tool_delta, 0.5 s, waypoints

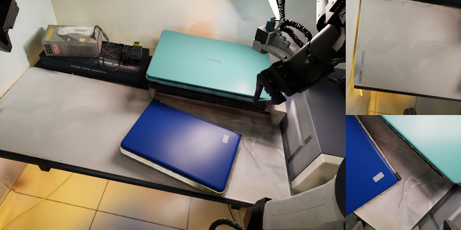R 249 337 374, -14 95 28, 84 -3 54, 77. L -275 284 385, 2 94 34, 100 -3 1, 0. Camera 538, 8 75 65, 99 -11 0

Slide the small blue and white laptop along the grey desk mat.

R412468592528515446499 L551583606498489515500
